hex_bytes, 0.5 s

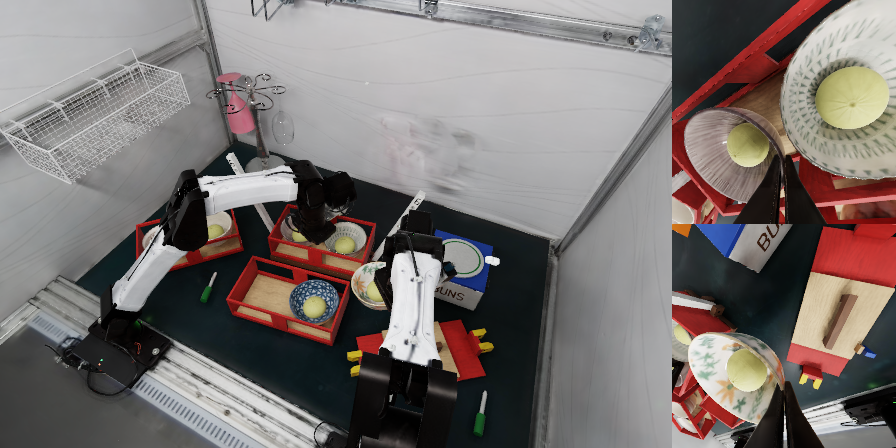R 120 663 394, -2 97 23, 40 21 -89, 4. L -57 735 632, -2 97 24, 67 19 -72, 5. Camera 817, 0 73 68, 100 0 0

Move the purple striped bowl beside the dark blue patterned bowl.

800800800800800800FFF7F67B45527CA8F07E0FFF
